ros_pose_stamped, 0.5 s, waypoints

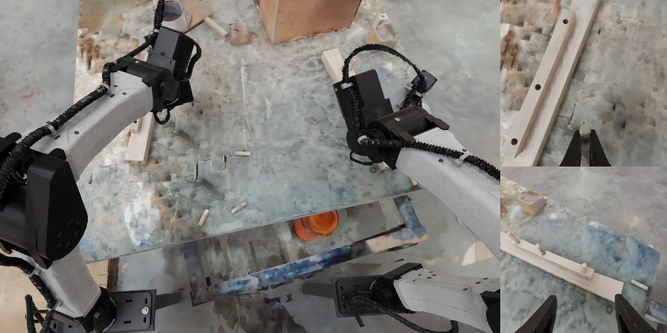R 342 -313 177, 52 -62 -59, -77 -64 0, 56. L 473 163 102, 53 16 -83, 25 -97 -3, 8. Camera 42 14 708, 36 -5 -93, -6 -100 4
right_pose: {position: {x: 0.3418, y: -0.3128, z: 0.1766}, orientation: {x: 0.808, y: -0.377, z: 0.410, w: 0.194}}
right_gripper: {position: 0.0557}
left_pose: {position: {x: 0.4726, y: 0.1626, z: 0.1025}, orientation: {x: -0.949, y: -0.116, z: -0.288, w: 0.050}}
left_gripper: {position: 0.0082}

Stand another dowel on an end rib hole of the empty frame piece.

right_pose: {position: {x: 0.3417, y: -0.3129, z: 0.1764}, orientation: {x: 0.808, y: -0.377, z: 0.409, w: 0.194}}
right_gripper: {position: 0.0565}
left_pose: {position: {x: 0.5492, y: 0.1927, z: 0.1359}, orientation: {x: -0.878, y: -0.074, z: -0.472, w: 0.037}}
left_gripper: {position: 0.0037}
